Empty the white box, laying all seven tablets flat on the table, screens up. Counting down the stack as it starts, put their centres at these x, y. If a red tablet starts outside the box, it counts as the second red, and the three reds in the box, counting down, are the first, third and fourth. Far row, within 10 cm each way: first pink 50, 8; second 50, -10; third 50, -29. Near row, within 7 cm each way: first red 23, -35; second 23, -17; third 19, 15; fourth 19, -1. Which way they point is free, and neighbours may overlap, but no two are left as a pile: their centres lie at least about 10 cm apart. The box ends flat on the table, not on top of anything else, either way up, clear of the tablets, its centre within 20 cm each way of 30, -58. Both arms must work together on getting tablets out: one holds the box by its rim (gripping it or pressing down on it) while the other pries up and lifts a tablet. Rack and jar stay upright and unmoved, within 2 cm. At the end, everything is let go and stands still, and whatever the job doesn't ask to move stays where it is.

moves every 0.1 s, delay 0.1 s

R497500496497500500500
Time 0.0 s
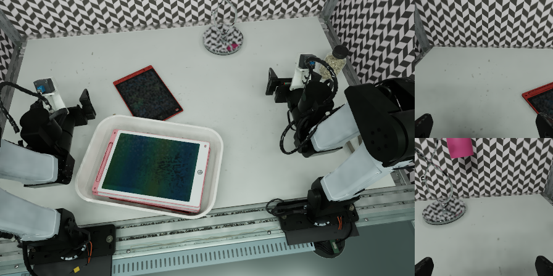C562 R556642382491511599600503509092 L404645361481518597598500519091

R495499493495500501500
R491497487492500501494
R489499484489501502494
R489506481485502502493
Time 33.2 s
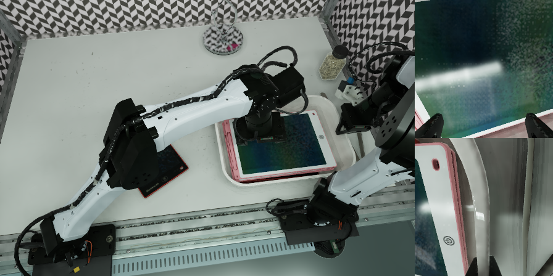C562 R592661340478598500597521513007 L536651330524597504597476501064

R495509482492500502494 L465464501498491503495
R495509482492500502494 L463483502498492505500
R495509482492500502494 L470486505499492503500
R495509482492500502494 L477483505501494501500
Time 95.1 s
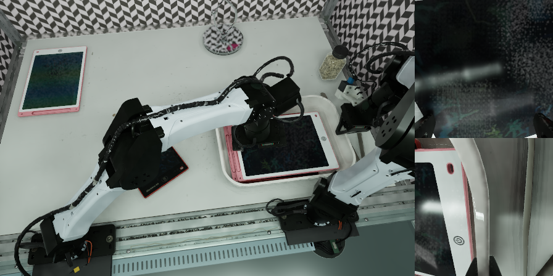C562 R592661340478598500597522513007 L536664330521598503598479502087

R495509483492500502494 L508517499500503499500
R495509483492500502494 L503511500499500502494
R495509483492500502494 L498506500498498506494
R495509483492500502494 L492499500497495510491
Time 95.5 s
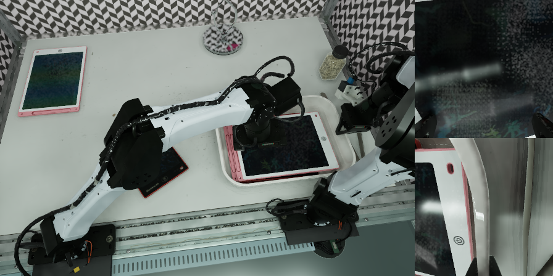C562 R592661340478598500597522513007 L536664330521598503598479502083

R495509483492500502494 L485493498497493513494
R495509483492500502494 L473493496497492512490
R495509483492500502494 L462496495498492510492
R495509483492500502494 L456500495498493509489
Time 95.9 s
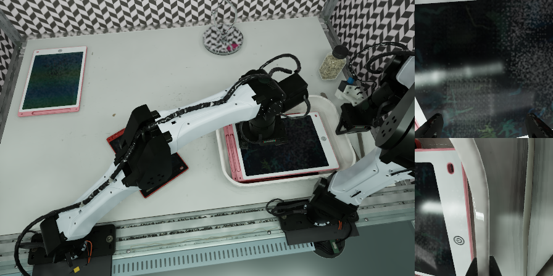C562 R592661340478598500597522513007 L533665329511599499599489509069

R495509483492500502494 L461488501501492504492
R495509483492500502494 L500500500500500500500
R495509483492500502494 L500500500500500500500
R495509483492500502494 L520504508502501497500
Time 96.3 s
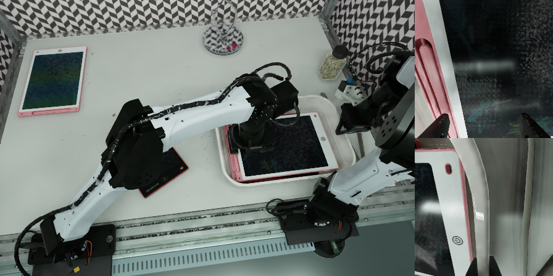C562 R592661340478598500597522513007 L532663328512599499599488510061

R495509483492500502494 L503510502
R495509483492500502494 L499505500
R495509483492500502494 L498501500
R495509483492500502494 L489496502500499502507
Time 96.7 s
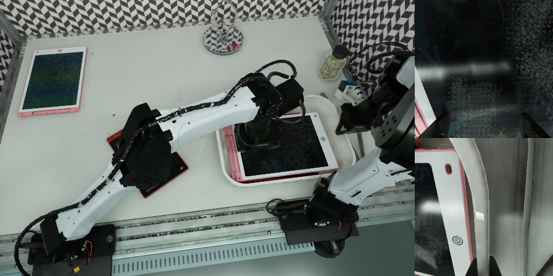C562 R592661340478598500597522513007 L533665329511599499599489510061

R495509483492500502494 L480492503501498504507
R495509483492500502494 L470493503501496505496
R495509483492500502494 L462493501500495506494
R495509483492500502494 L469498503501495504500
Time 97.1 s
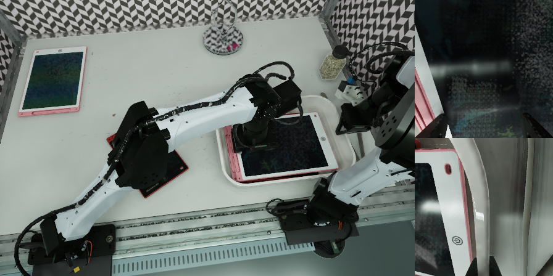C562 R592661340478598500597522513007 L528666327508600497599493511061

R495509483492500502494 L480504507502496502500
R495509483492500502494 L489509508503497501500
R495509483492500502494 L491514507503498501500
R495509482492500502494 L490517506502499502500
